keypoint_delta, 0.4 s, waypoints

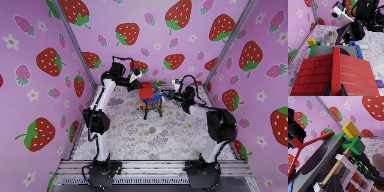R 132 630 568, -90 0 44, 34 65 68, 0. L -23 559 553, 88 45 14, 16 0 -99, 12. Camera 882, -1 77 64, 100 1 0

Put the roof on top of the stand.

L509501502499498513503498490
